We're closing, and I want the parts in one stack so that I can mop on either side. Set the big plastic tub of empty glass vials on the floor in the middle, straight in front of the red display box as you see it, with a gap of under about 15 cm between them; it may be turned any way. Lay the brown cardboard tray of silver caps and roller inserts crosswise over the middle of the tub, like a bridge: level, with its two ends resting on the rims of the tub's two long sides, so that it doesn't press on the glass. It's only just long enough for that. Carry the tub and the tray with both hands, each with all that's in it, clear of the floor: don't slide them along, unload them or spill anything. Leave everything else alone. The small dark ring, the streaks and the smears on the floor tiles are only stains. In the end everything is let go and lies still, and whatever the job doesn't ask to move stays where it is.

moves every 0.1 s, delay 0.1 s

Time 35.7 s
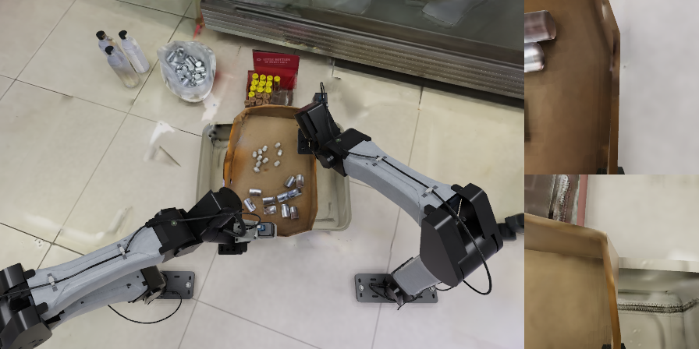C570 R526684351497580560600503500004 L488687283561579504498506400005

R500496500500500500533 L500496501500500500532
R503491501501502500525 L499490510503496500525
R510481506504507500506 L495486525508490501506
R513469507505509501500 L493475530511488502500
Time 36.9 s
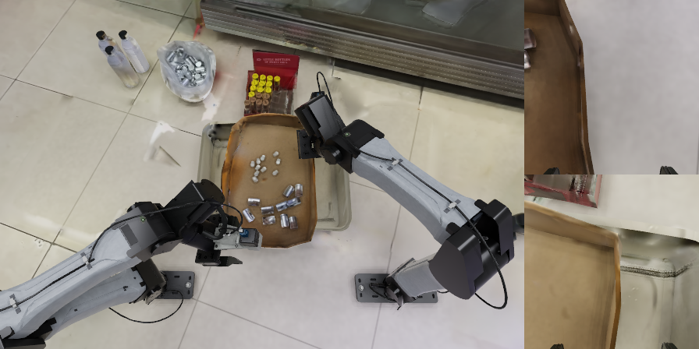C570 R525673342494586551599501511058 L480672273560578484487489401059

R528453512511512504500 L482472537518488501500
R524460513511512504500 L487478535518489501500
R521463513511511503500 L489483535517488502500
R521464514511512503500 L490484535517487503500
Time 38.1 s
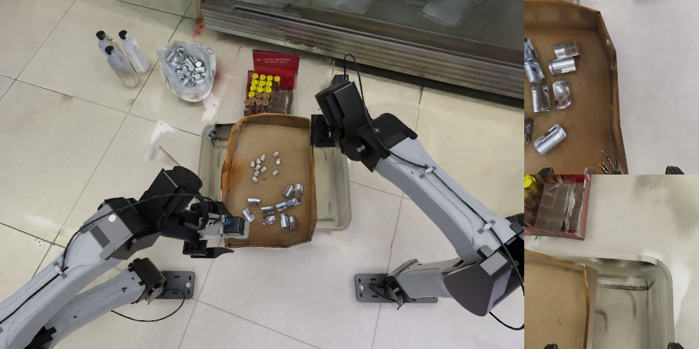C570 R532660344496580560600504502063 L476663280564576496493501400063

R501503500 L494504511505495505500
R500503499 L496503507504497504500
R500503499 L497502505502498503500
R500503499 L499500502
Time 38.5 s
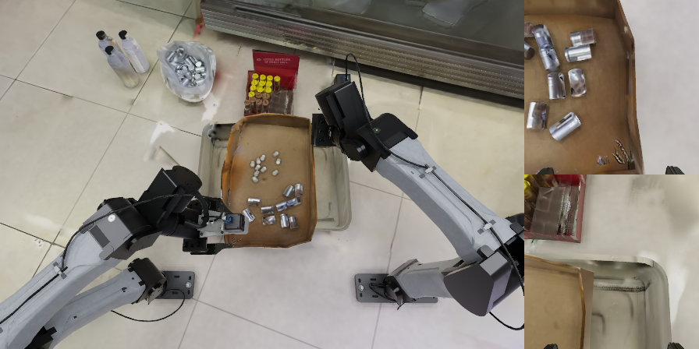C570 R533659344496580560600504501063 L475663282562579502497504400063

R500503499
R500503499
R500503499 L500502499
R500503499 L500501499
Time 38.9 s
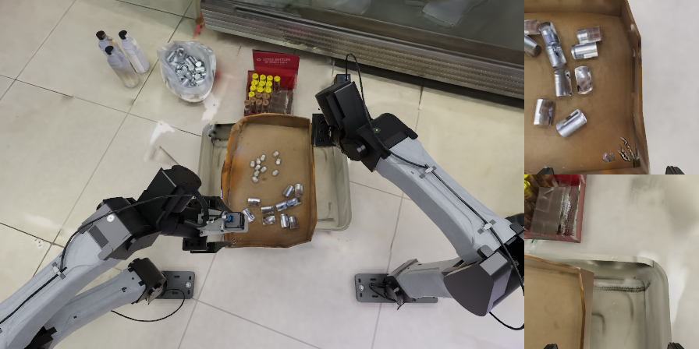C570 R533660344496580560600504500063 L475663283561579503498506400063

R500503499 L500501498
R499503499 L500501498
R499501500
hold
hold
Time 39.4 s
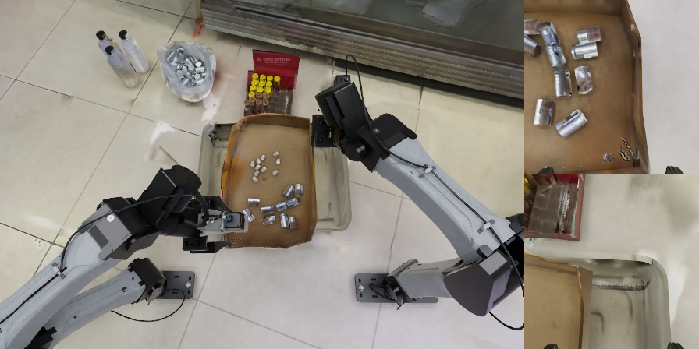C570 R533660344497580560600504500063 L475663283561579503498506400063

hold
R496503500499499500500 L502504496
R493506499 L505507494
R487514498498498498500 L509515490498500499500
R481521497497498497500 L511524487
R477531496496498496500 L511533485496498502500
R476538497495498495500 L511536486496496502500
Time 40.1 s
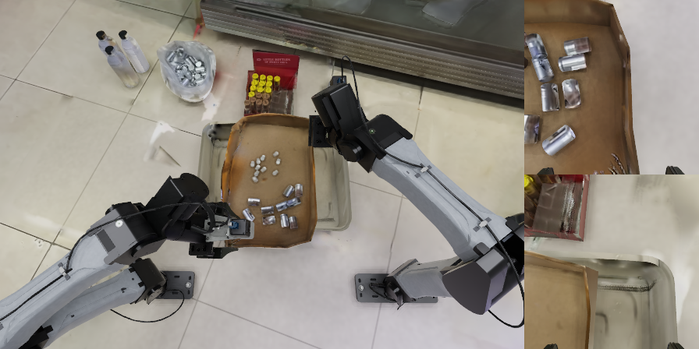C570 R530662344496580560600504502063 L479666280563577501495505400064

R482541498495499495500 L511538491496495503500
R487541500496500495500 L511538495497495503500
R493538500497500496500 L510536499497495504500
R495536500498500497500 L508536499498496504500
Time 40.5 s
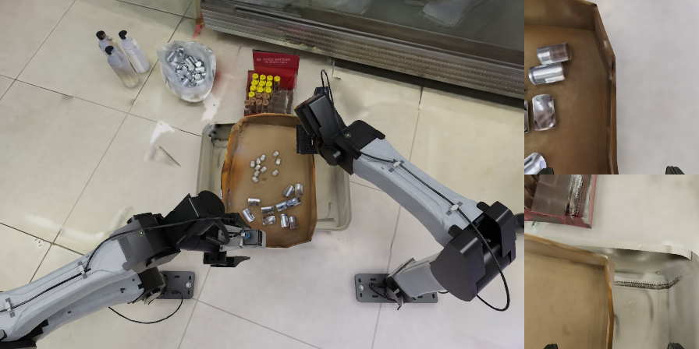C570 R525673345497582557600501504063 L485675276565576500496503400064

R497531499498500497492 L506533500498497504492
R497528499498500497492 L504529499499497504492
R498523499498500497487 L502522500500498504486
R498519499498500497490 L499519499500498504490
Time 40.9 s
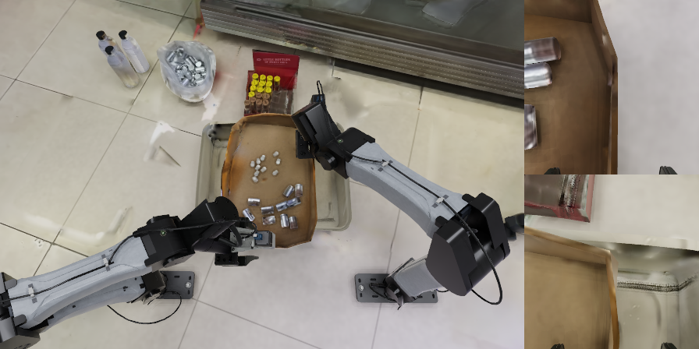C570 R525680346497582557600501504053 L488682276564577499497501400054

R498515499499500497491 L498515500500498503491
R498513499499500498495 L497513499500498502495
R499511498498500497500 L497512499
R499510498498500497500 L496511499500499503500
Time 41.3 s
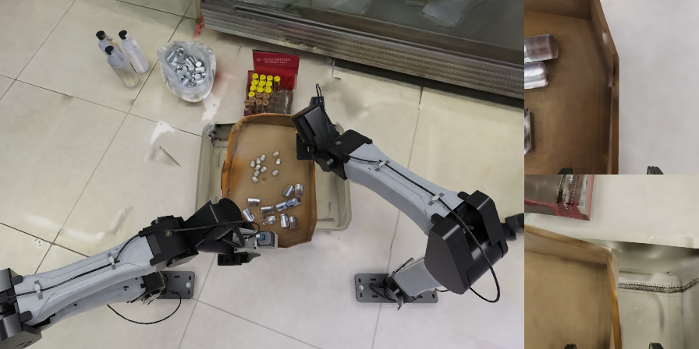C570 R524682346497582557600501504042 L489684276563577500498501400043

R498510498498500497500 L496510499
R499510498498500497500 L496510499
R498507498499500498460 L496510499501499502460
R498503498500500499460 L497508500501499502460
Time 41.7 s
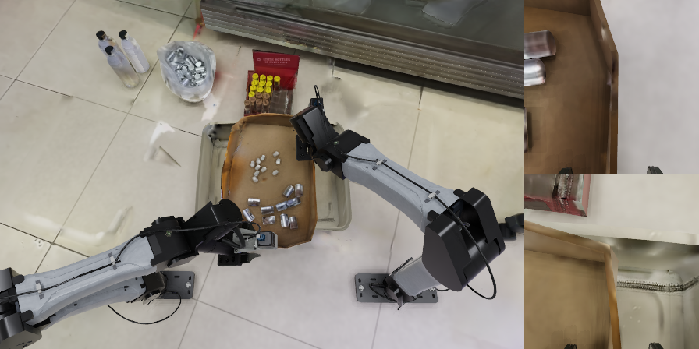C570 R525684346498583556600500504030 L489685276563578500498501400031

R498501498500500499482 L498505500500499501482
R499501498500498498500 L498504500500500501495
R498501499500496497500 L498504500500500501495
R498501498500496497500 L498503500500500501495
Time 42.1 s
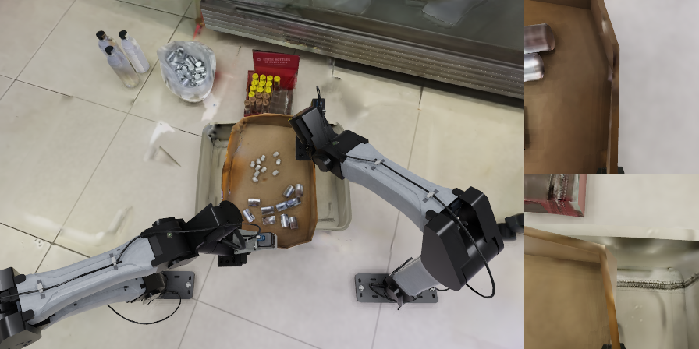C570 R525684346499583556600502500004 L489686276562578500499501400005

R498498499500496497497 L498501500
R499496499500496497497 L498498499
R499490499500496497497 L498492499
R498483499500496498497 L498486500
R497477500501496498497 L500479500
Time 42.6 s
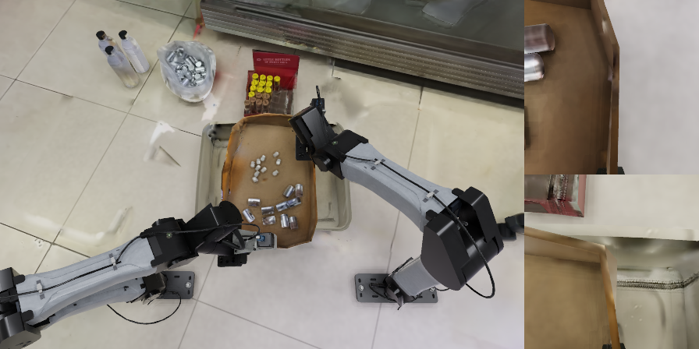C570 R525684345500584555600501500004 L488685276563578500499501400005

R497473502502496499497 L500476501
R498475502502496499497 L501480502
R498478502503496499497 L501483503
R498481503503496499497 L501488503
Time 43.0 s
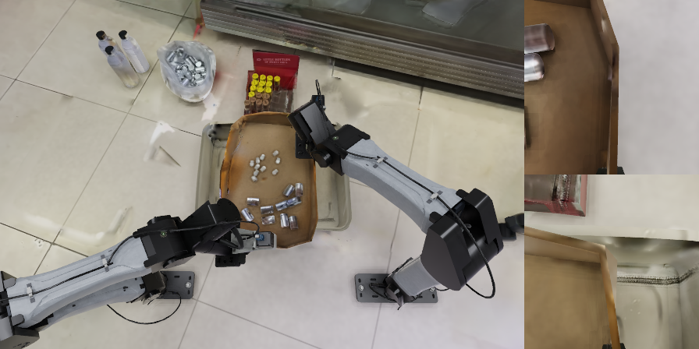C570 R524680345500584554600501500004 L488681276562578500499501400005

R499483502503496499497 L501490503
R499484502503496499497 L501491503
R499485502503496499497 L501491502
R498484502503496499497 L501491502
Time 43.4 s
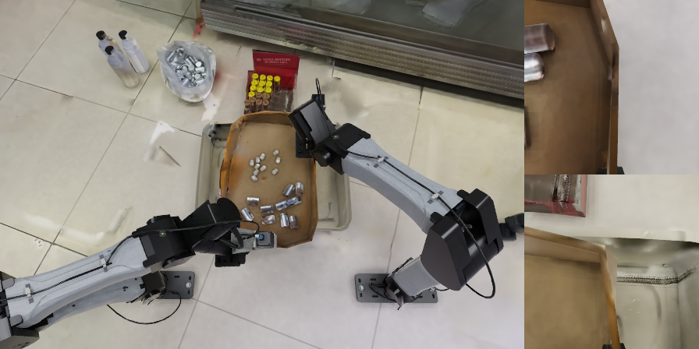C570 R524680345500585553600500500004 L488680276562578499499500400005

R499485502503496499497 L501493503
R500487502503496499497 L501495503
R500490501503496499497 L501498502
R500490501503497499497 L501498501
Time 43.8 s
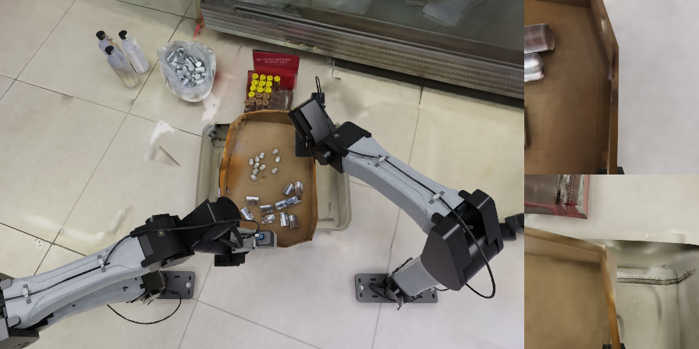C570 R524678345499584554600501500004 L488679276562579500499501400005

R500492501502497498497
R500495500501497499497
R499498499
hold
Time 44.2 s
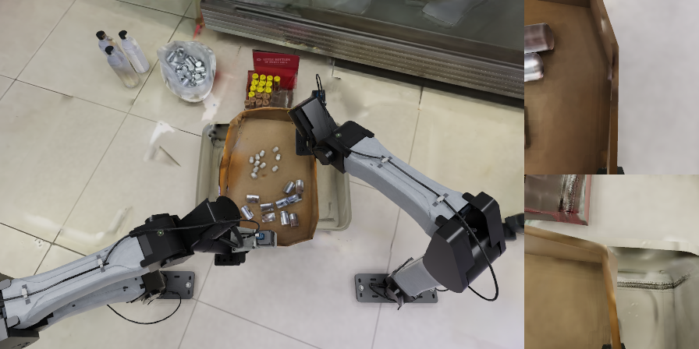C570 R524676346500583556600500501004 L488678276562578501499502400005

R499501499 L500502499
R499502499 L500502499
R499502499 L499502499
R500502502 L500502502
R501502505 L501502505
R503504511 L503503511
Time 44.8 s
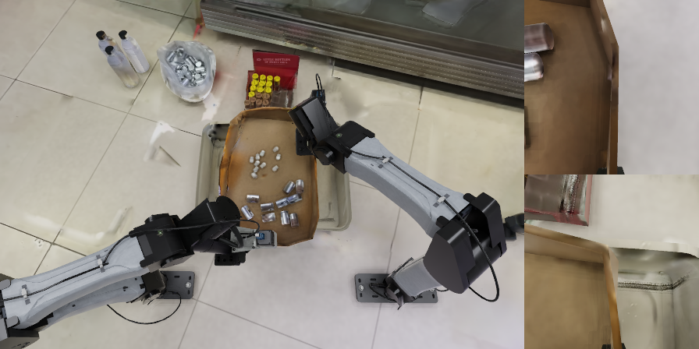C570 R524676346499583556600499502004 L488678276562578501499502400005

R505506517500500501496 L504503518500501501496
R505511518 L504508519
R502518516 L503512515
R498524510497500501496 L501515509
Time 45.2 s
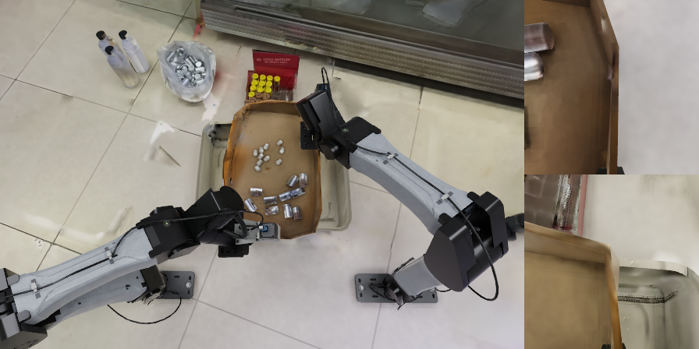C570 R527675351499581559600500502004 L491679282562578502497505400005

R497527505496500501496 L499516504
R497526501496501501496 L498515500
R496528498495501501496 L497517498497500501496
R496529497495501501496 L497518497497500501496
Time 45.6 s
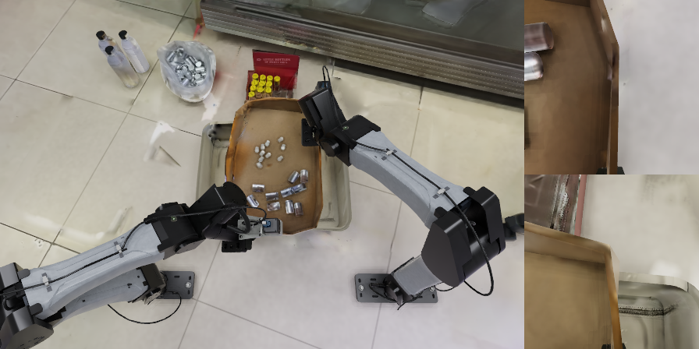C570 R528676353499580559600500502004 L491681284562578503498505400005

R496531497495502501496 L497519497496500502496
R496529496495502502496 L496516497496500502496
R496530497495502502496 L497516497497500502496
R497530497495502502496 L497517497497500501496
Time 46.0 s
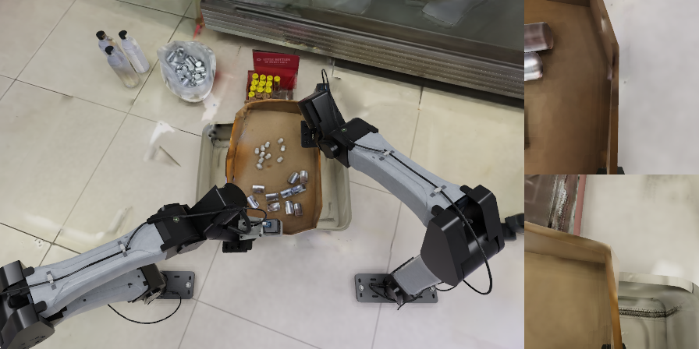C570 R528678353499580560600500503004 L491683284562579503498505400005

R497528496495502502496 L497515497497500501495
R497526496494502502496 L497512497497501501495
R497523496494502502496 L497510497497501501495
R497523496494502502496 L497510497497501501495
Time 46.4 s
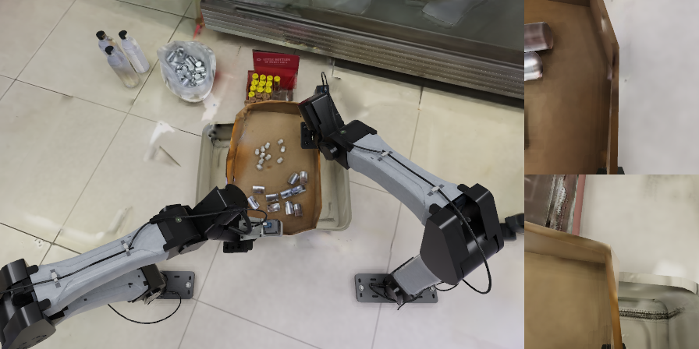C570 R528680353499580560600500503004 L491685284562579503498505400005

R497523496494502502496 L497510497497501501495
R497523496495502502496 L497509496497501501495
R496523496495502502496 L497509496497501501495
R497520496495502501496 L497508497
R499513497496502501496 L498505497
R499508497498502501496 L499503498
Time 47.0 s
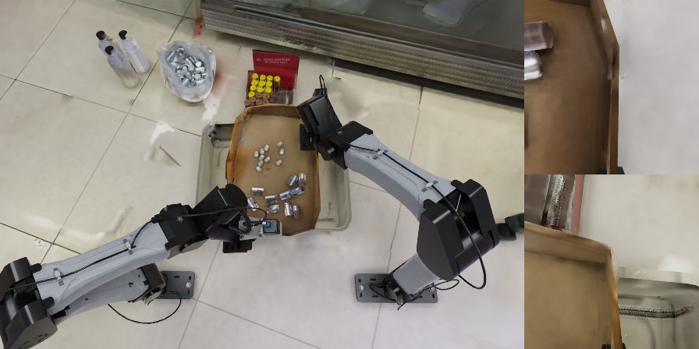C570 R527684353498582558600500503004 L491686284561579501498502400005

R499507497498502501496 L499503498
R499507497498502501496 L499503498
R499507497498502501496 L499503498
R499507497498502501496 L499503498
R500506498 L499502498
R500505498 L499502499
R500505498
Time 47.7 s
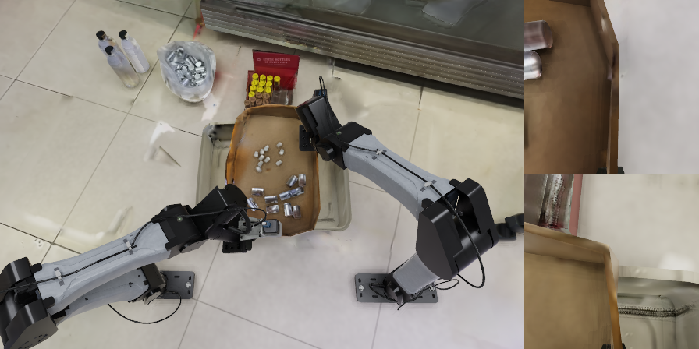C570 R527684353499582558600500501004 L491687284561579501498502400005

R500504498
R500504498
R500503499
R500503499
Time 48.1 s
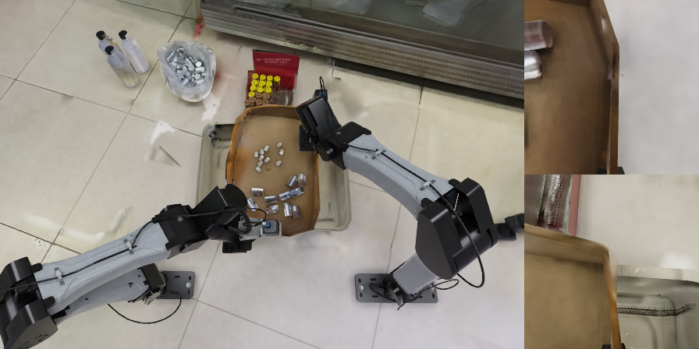C570 R527685353499582557600501501004 L491687284561579501498502400005

R500503499
R500503499
R500500499 L500498500
R500497499 L500496501
R499496500499500500540 L501496501500500500539
R499496501500500501540 L501496501500500500539
R499492505502502502524 L502494502500500499524
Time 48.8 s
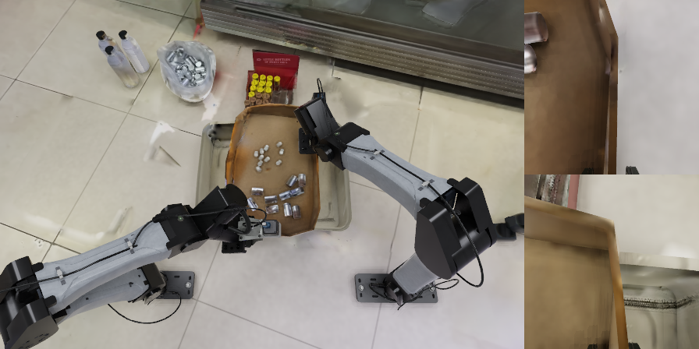C570 R526687350499584554600498504030 L490688283559581500497501400031

R503485511505505504500 L504490503501500497500
R503485511504506505500 L504489503502499497500
R504485511504506505500 L505488503502499496500
R503485511504507505500 L505489503502499497500
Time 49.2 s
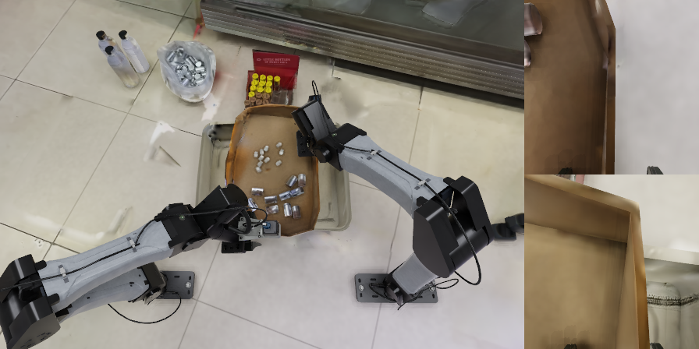C570 R526688350499585553600496507042 L489689283558581499497501400043

R503485511504507505500 L504489503502499497500
R503485511504507505500 L504489503501499497500
R503485511504507505500 L504490503501499497500
R503485511504507505500 L504492502
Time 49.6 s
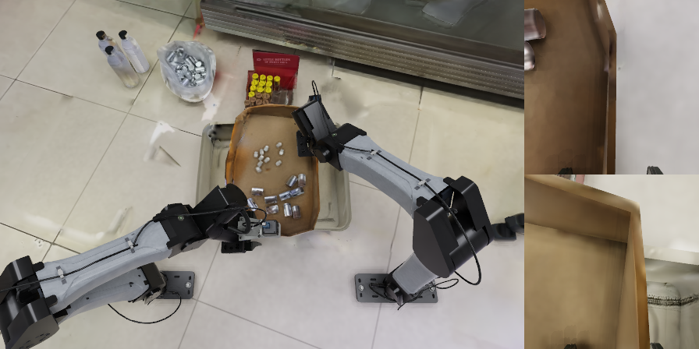C570 R526688350499585553600496507042 L490687283560580500497502400043

R503485511504507505500 L502496501
R503485511504507505500 L502498501
R503485511504507505500
R503485511505507505500
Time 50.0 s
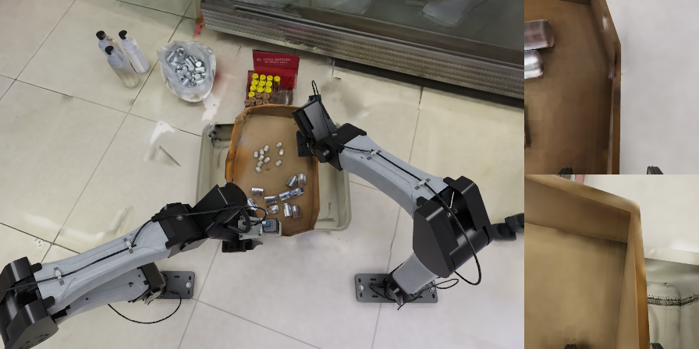C570 R526688350499585553600496507042 L490686284560580500498502400043

R503485511505507505500
R503485510504507505500
R503485510504507505500
R503481512505507506500 L501497500
R503477514506507507500 L501493501501500499500
R503467517509507509500 L502484501502500497500
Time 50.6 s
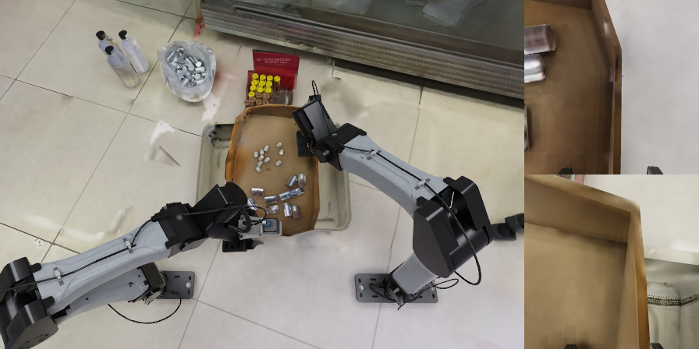C570 R526688350499585553600496507042 L491685284561579500498502400043

R502458520512508511500 L501477501503500496500
R502446520512508511500 L501469500503500497500
R503435519512509511500 L500465498
R507425520513509511500 L496468498
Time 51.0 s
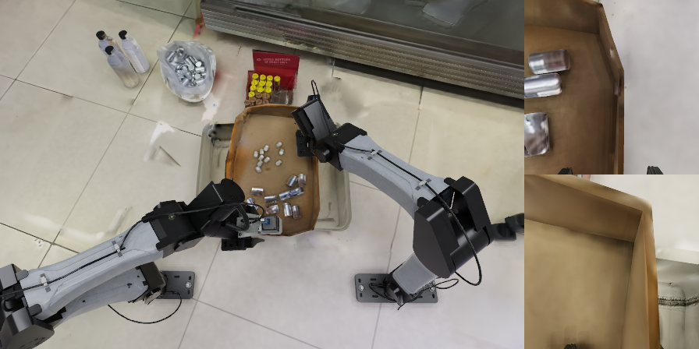C570 R525687349498586552600497509042 L491677284564577502498504400043

R507429522515510511500 L496480499
R510429521515510511500 L494483499
R520431519514510510511 L486485498500500501511
R527428519514510510511 L481481499501500500511
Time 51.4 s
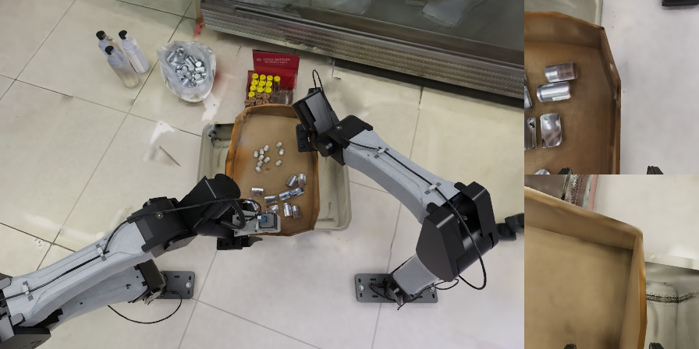C570 R525680349496585552600499510045 L490670284564577502498504400046

R525432521514511510509 L486485501502501499509
R523437522514511510500 L492489500
R520444519513510509500 L493495499
R519449518513510508500 L494498499
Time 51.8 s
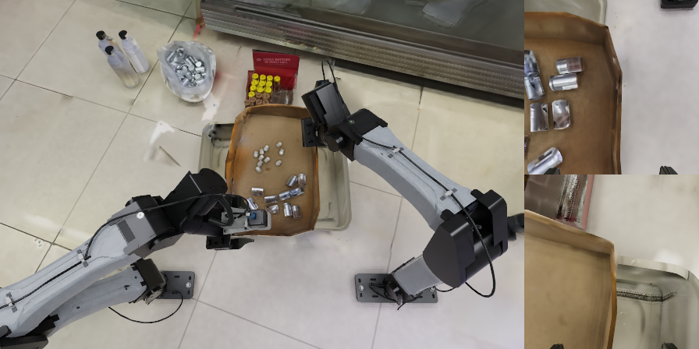C570 R528674350495585552600500510057 L486665284564577503499505400057

R517448518514511509500 L496498499
R515448518514511509500 L497500499
R515449518514511509500 L497501499
R515450518513511509500 L497501499
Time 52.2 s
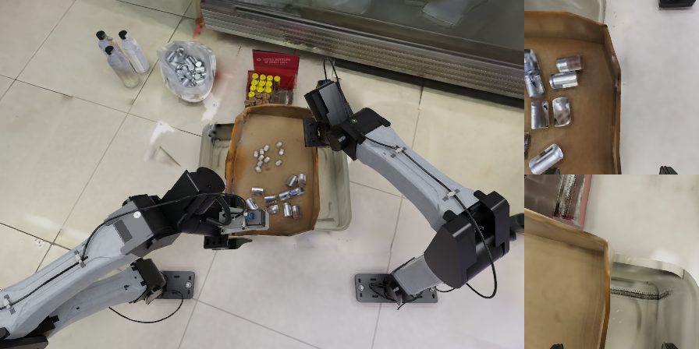C570 R529673350495585552599499511057 L485664284564576503499505400057

R515451518513511509500 L497501499
R513456515512510508500 L498501499
R508472509508508505500
R505489505504505503500
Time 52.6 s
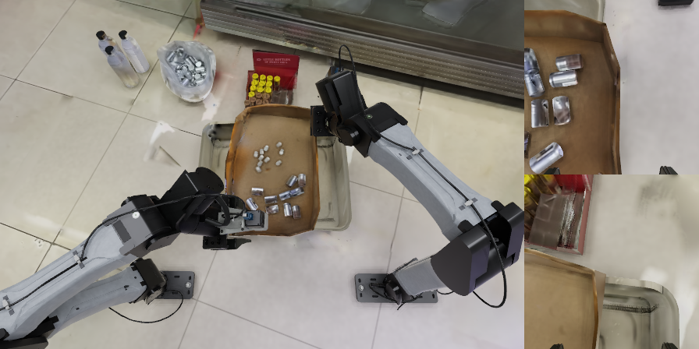C570 R532663353493579560600505505057 L485664284564577503498505400057

R503500503501503501500
R502503502
R501503500
R500503500
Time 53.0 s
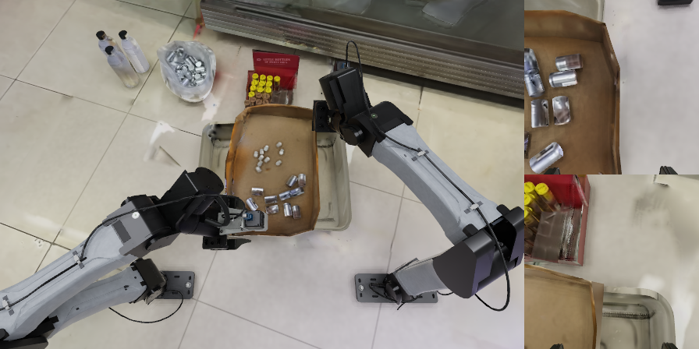C570 R533660354494578563600507501057 L485664284564577503498506400057

R500503500
R500503500
R500503500
R500503500
R500503500
R500503499
R500503499
R500503499
R500503500
R500503499
R500503499
R500503499
R500503499
R500503500
R500502500
hold
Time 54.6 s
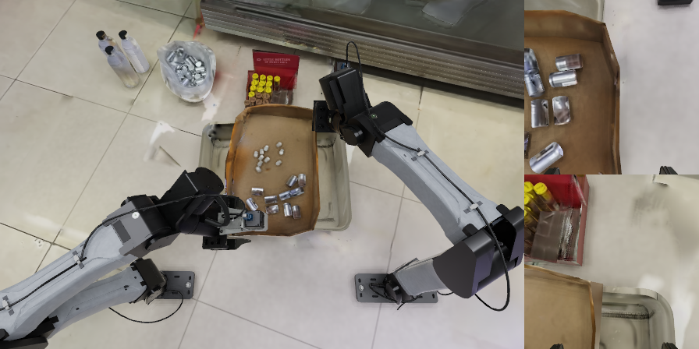C570 R533661354494578563600507501057 L485664284564577503498506400057

hold
hold
hold
hold
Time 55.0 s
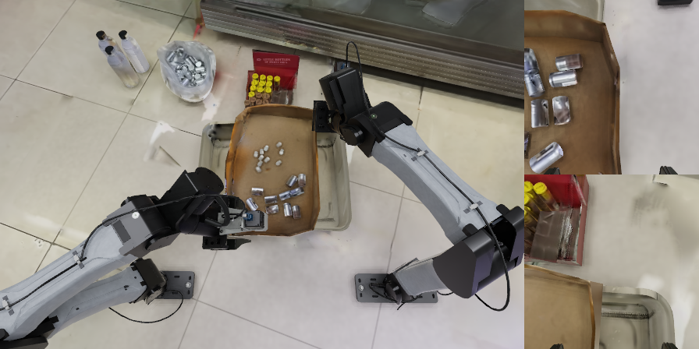C570 R533661354494578563600506501057 L485664284564577503498506400057

hold
hold
